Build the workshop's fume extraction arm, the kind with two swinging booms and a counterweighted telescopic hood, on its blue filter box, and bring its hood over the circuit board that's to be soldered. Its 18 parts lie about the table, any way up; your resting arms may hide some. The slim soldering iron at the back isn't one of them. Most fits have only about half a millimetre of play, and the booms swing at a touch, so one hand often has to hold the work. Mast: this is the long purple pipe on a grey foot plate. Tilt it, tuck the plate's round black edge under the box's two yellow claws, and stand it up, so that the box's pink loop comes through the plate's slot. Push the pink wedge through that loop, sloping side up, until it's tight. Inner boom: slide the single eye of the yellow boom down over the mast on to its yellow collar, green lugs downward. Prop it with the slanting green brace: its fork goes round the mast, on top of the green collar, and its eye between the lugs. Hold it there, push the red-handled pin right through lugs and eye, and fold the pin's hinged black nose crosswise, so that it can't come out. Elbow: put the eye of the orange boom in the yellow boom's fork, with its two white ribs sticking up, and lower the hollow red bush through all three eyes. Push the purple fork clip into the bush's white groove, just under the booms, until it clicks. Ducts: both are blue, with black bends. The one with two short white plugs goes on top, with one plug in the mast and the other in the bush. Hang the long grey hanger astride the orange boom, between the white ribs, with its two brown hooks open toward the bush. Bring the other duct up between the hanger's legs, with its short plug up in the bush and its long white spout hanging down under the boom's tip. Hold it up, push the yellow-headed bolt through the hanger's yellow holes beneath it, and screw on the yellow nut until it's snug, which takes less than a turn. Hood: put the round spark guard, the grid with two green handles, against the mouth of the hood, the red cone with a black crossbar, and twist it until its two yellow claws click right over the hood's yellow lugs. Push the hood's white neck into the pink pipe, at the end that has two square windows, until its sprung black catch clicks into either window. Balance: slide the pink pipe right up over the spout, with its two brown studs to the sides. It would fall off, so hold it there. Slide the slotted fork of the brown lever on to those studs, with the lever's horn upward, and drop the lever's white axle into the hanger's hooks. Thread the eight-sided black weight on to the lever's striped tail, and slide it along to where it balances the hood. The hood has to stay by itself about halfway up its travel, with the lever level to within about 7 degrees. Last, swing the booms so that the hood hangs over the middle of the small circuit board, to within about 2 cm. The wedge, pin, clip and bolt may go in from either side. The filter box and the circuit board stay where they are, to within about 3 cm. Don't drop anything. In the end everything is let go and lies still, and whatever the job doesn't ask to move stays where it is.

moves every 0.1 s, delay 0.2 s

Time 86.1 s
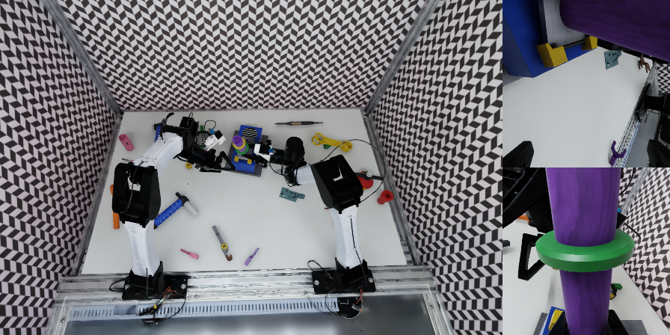C561 R493703380402501519517459590030 L480707361579561488554423466096

R499502496
R499502496
R499502496
R499502496
R499502496
R499502496
R499502496
R499502497
R499502498
R499502498
R499502499
R500502499
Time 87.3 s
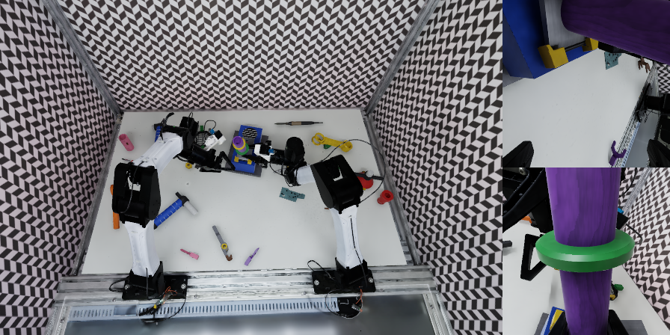C561 R493703380402500518517459590030 L480707361579561488554423466096

R499502499
R499502499
R500502499
hold
R500502499
R500502499
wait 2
R501503502494501501490
R502504505487501503490
R503505508482501504490
R504505510481501505490
R503504511485501504490
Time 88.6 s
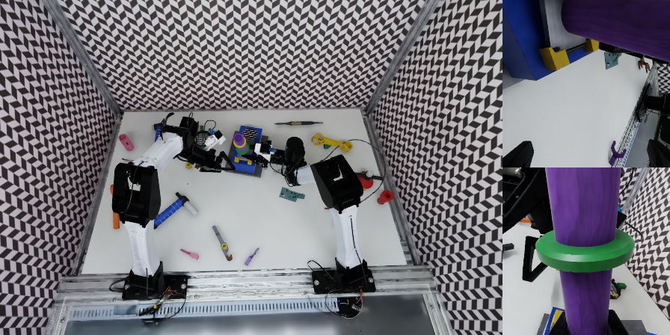C561 R493703380402501518517465592030 L480707361579561488555423466096

R503505513485502504490
R502505514483502505490
R503506515482502505490
R503506515483502505490
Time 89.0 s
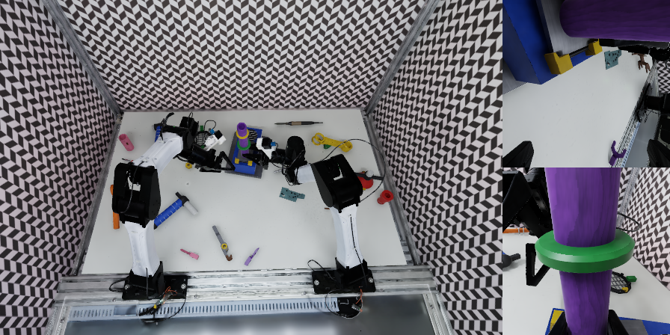C561 R494704381402501517517483597030 L480707361579561488555423466096

R502505512489503504490
R502504510494503502490
R502503509498503501490
R501503509500503501490
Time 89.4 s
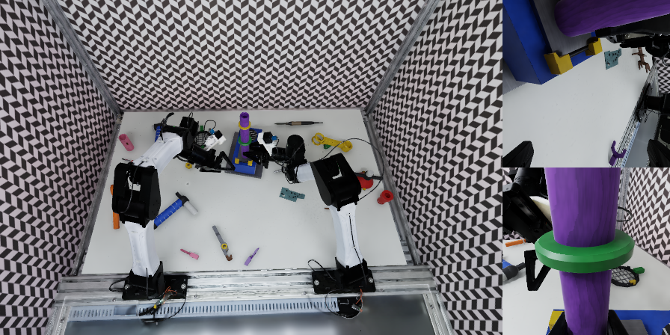C561 R494705382401501517517500599030 L480707361579561488555423466096

R501502509500503501490
R501502509500503501490
R501502509500503501490
R501502509500503501490
